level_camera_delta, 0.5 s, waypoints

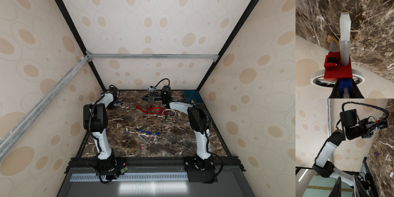R -27 539 461, -99 -2 -11, -3 99 12, 22. L -367 701 491, -55 81 18, 27 38 -89, 13. Camera 793, 1 76 65, 100 -1 0

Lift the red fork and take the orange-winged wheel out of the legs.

R500500500500500500499 L507488513511502497487
